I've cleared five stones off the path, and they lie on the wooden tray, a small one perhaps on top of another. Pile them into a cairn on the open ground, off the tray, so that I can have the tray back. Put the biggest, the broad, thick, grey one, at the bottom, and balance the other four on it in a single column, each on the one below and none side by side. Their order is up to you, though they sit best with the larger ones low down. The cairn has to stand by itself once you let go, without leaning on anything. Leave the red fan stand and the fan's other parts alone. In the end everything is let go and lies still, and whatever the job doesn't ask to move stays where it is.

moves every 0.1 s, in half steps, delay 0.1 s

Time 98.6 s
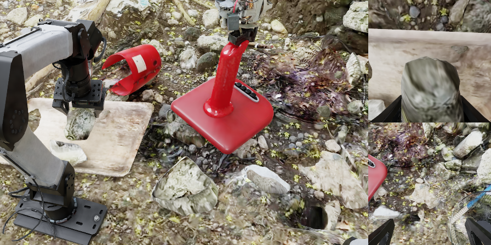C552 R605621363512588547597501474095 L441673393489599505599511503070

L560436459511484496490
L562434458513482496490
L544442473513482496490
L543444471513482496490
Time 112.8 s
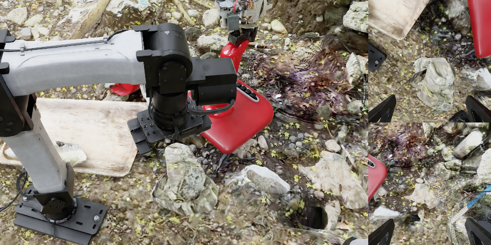C552 R605621363512588547597501474095 L492647356495599512589499546093

L451518544498468494500
L453518543499466490500
L453522543499464490500
L459520537501468489500
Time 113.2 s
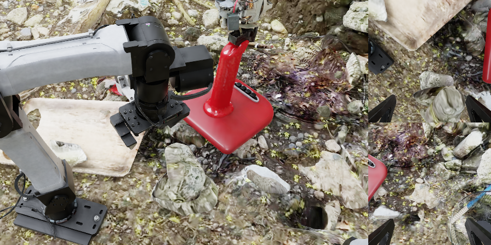C552 R605621363512588547597501474095 L481651363491599509579502562093

L458520537501466489500
L453524537503464489500
L458520533503468489500
L453522530503468491500
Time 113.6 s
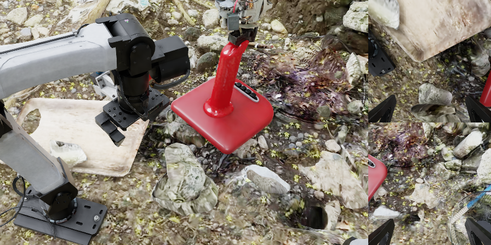C552 R605621363512588547597501474095 L472655368490599505565503576093

L451524531503466489500
L456522527503470491500
L451522525503470491500
L449524523505470490500
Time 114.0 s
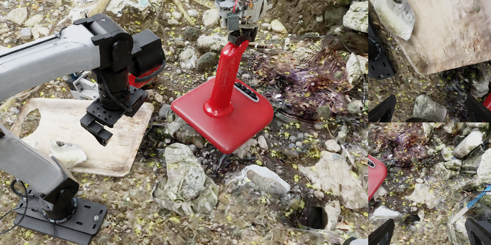C552 R605621363512588547597501474095 L463659372491600503551503586093

L452524520504474492500
L447524518506472492500
L442526517506472492500
L444524514506474492500
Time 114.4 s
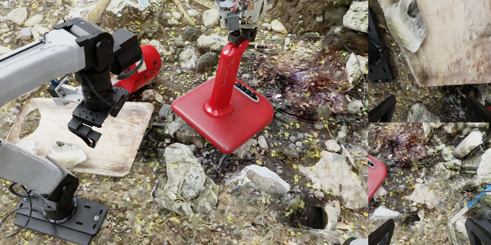C552 R605621363512588547597501474095 L453663374492600500533503594093

L440524509506476494500
L439524506506478494500
L435526502504476494500
L458516506505486496500
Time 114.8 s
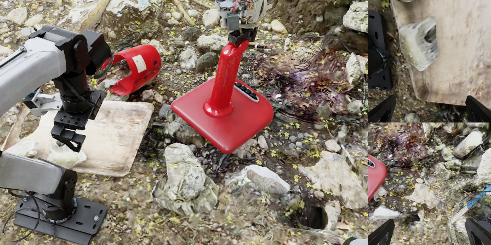C552 R605621363512588547597501474095 L441667373493600497515504599093

L468514504505494496500
L472514503507496496500
L468516498505494496500
L470514499508496497500
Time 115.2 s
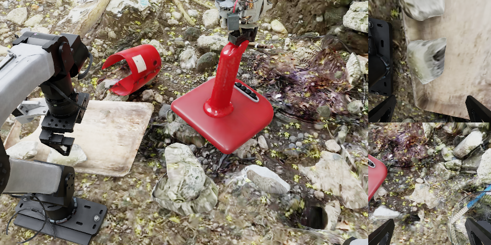C552 R605621363512588547597501474095 L436669372495600496508505600093

L477512501508500497500
L482510504508500499500
L483508506506500500500
L483508506506500500500
